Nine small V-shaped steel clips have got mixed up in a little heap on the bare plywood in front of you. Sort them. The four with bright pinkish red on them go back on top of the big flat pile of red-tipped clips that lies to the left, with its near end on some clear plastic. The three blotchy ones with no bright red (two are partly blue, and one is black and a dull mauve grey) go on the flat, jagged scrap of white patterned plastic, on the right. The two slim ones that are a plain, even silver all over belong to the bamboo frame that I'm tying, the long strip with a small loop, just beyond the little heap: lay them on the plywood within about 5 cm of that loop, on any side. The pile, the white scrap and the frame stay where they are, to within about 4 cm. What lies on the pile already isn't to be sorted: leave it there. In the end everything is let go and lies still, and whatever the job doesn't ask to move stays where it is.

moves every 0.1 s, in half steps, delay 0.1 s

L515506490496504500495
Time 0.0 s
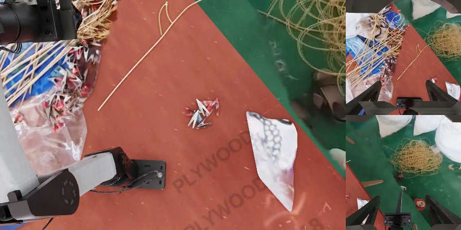C573 R593632313506585552600498492093 L414634325500588547600502496093

L530512481491508501495
L567534457485516502492
L596550439481520503492
L610566423476522503492
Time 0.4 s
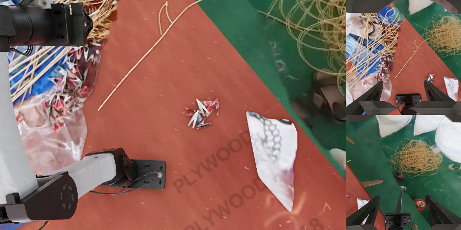C573 R593632313506585552600498492093 L421639321504592540599502487083

L607570422477520505492
L601582424475518509492
L599592428473518510492
L593598434474518512492
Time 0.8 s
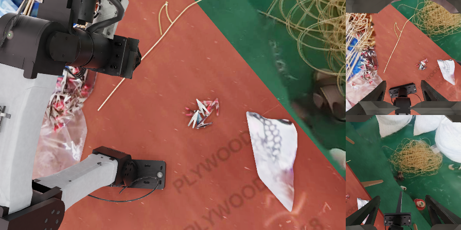C573 R593632313506585552600498492093 L440650310507596526595501469072

L592602439477518512492
L586606445477516512492
L578606448478516514492
L563590457481512512492
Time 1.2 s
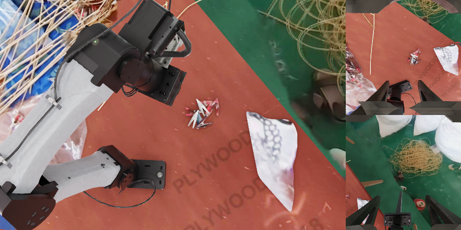C573 R593632313506585552600498492093 L458669297502600508588502452059

L554576461483510511492
L537554472489504505492
L527538478494500502492
L513520487497498499492
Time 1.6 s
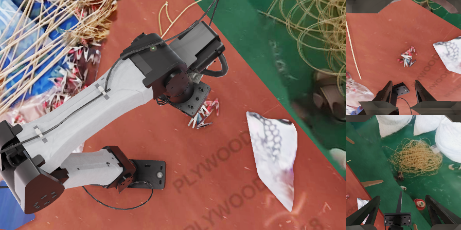C573 R593632313506585552600498492093 L466681292496600501584504445046

L509510492497498499492
L506508494497498499493
L506508494
L506506494
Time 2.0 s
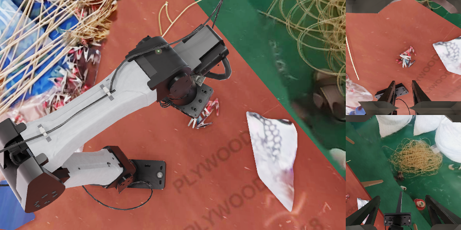C573 R593632313506585552600498492093 L466682292496600501584504446035

L506506494
L504506495
L502504496
hold
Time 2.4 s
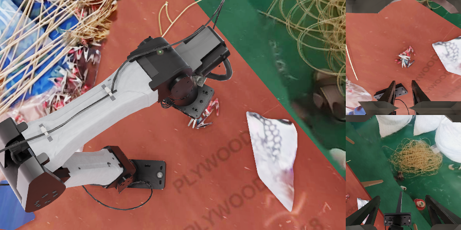C573 R593632313506585552600498492093 L467682291496600500584503446035

hold
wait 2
L500512488500506500495
L498522478500512500495
L495548458500522500492
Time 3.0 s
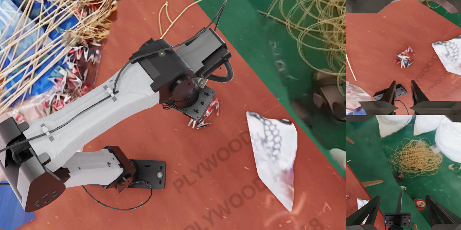C573 R593632313506585552600498492093 L467684290496600500584503445031

L494564449502530499492
L493564455502536499493
L494556468501536497500
L497538488502532496500
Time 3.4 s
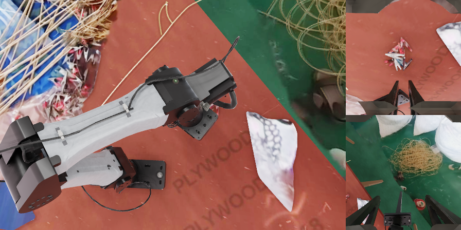C573 R593632313506585552600498492093 L466696282495600499575503434021

L497524495501530497500
L499508498501522497500
L500500500502516499500
L500498500502510499500
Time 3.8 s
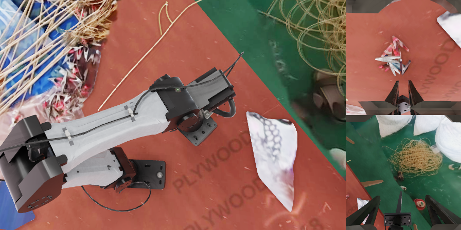C573 R593632313506585552600498492093 L466701281496600500567503426021

L501498502502508499500
L501496502502506499500
L501496502
L501496502
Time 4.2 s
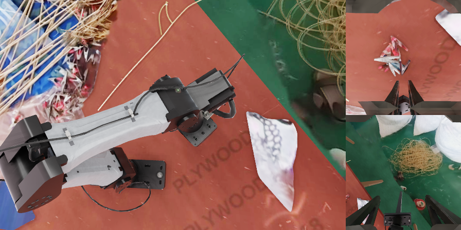C573 R593632313506585552600498492093 L466701281496600500566503425021

L502496503
L501496502
L501496502
L501496502
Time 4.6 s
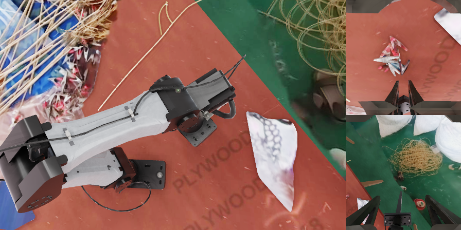C573 R593632313506585552600498492093 L466701281496600500564502423021

L501496502
L501496502
L502508503501512497500
L500520504501524497500
L497528502500526500500
L490530499498526504500
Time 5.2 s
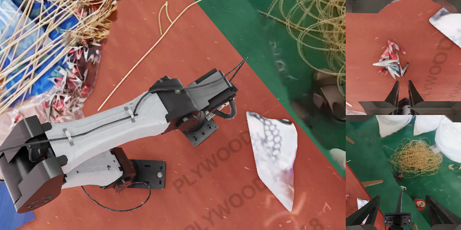C573 R593632313506585552600498492093 L467702282499600502559502419021

L490524499498516504500
L490518499497510507500
L490514499497504507500
L491514501497502507500
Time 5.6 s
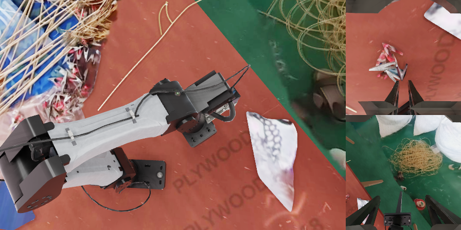C573 R593632313506585552600498492093 L467704282500600502551502414021

L491512501497500507500
L493512500497498507500
L493516500
L496516500
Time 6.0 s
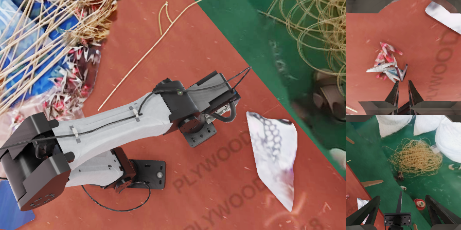C573 R593632313506585552600498492093 L466705281498600501550502414021

L496516500
L496512500
L496508500498498501495
L496506500500498500495
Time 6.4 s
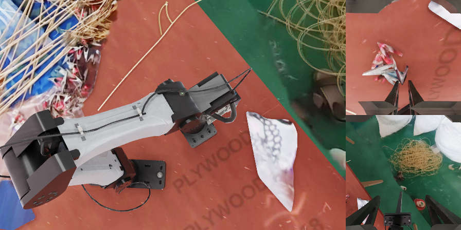C573 R593632313506585552600498492093 L466707281497600501550502414019

L497504502500498500492
L496504500500498500493
L498502501500498500495
L498502501500498500495
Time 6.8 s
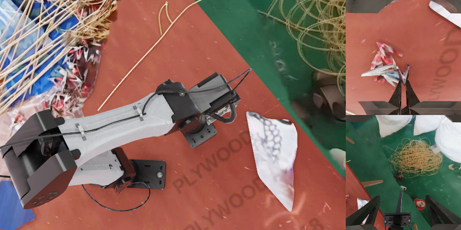C573 R593632313506585552600498492093 L466707281497600501550502414011

L498502501500498500495
L498502501500498500495
L510484508502498496506
L521468515505498490500
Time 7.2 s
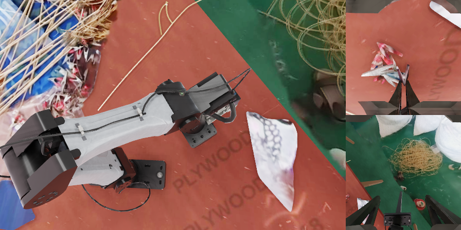C573 R593632313506585552600498492093 L466707281498600501551502414010

L520444513505500490500
L522420512505500490500
L516416506505500492500
L507428503502500499500
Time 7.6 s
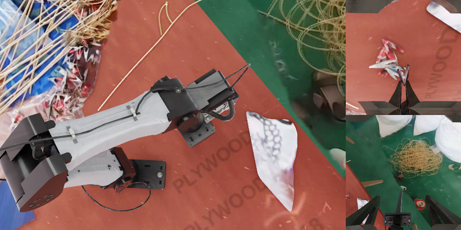C573 R593632313506585552600498492093 L466702281497600500551502414011

L506452501
L513468506503500493500
L517474508505500492500
L516474506505500492500
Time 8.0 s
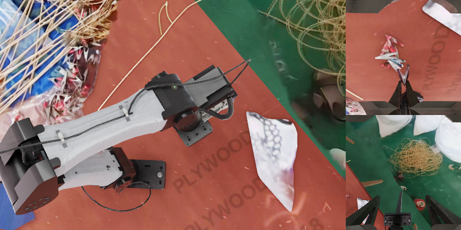C573 R593632313506585552600498492093 L464698281494600499551502414011

L517474508505500492500
L517474508505500492500
L514480508505500492500
L508488502
L503494501
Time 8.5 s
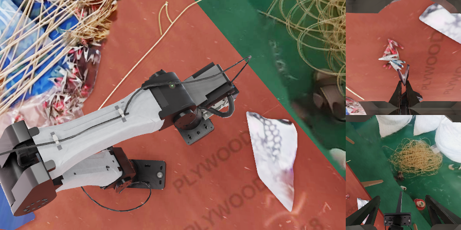C573 R593632313506585552600498492093 L466695282497600500551502414011

hold
hold
hold
hold
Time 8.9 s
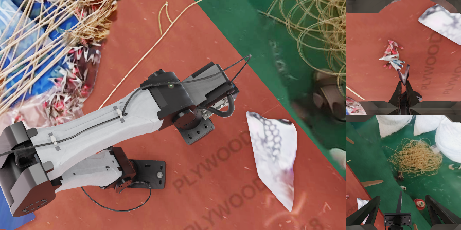C573 R593632313506585552600498492093 L466694282498600501551502414011

L517504486499502503500
L535510473498502504500
L575512447
L603516427497498507500
L628516414499494506500
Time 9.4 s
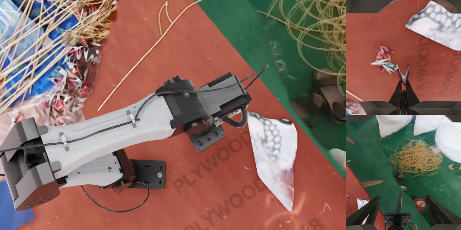C573 R593632313506585552600498492093 L474694276497600501547502412011

L636516411500488504500
L625528418500486504500
L613542424500486504500
L563570446501486509500
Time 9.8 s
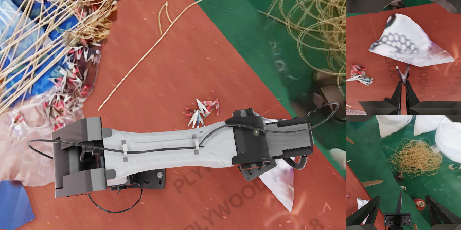C573 R593632313506585552600498492093 L495695264497600501545502411010

L526592462500488512500
L498582482500492512500
L486568492500494512500
L491536496499496506500
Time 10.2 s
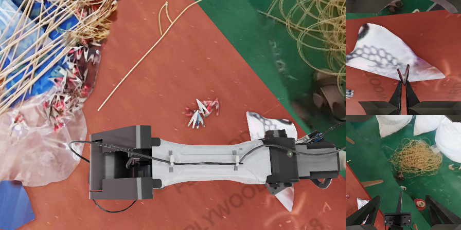C573 R593632313506585552600498492093 L506704257497600501549503413010

L503514501500496500500
L503510501500498500514
L500512500500498500510
L500512500500498500505
